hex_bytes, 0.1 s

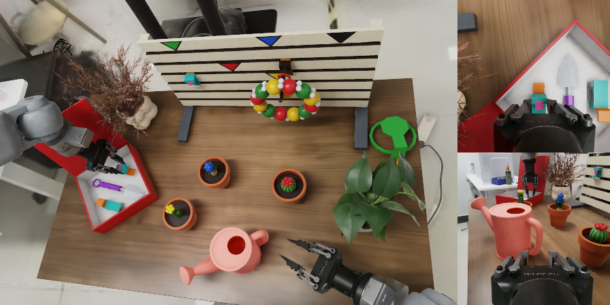R -74 784 99, -79 37 48, 52 0 85, 35. L -542 827 348, 14 99 -4, -28 0 -96, 26. Camera 857, -23 89 39, 97 26 0

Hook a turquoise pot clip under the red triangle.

800800800800800800A5981D8287247E87F97FCFFF
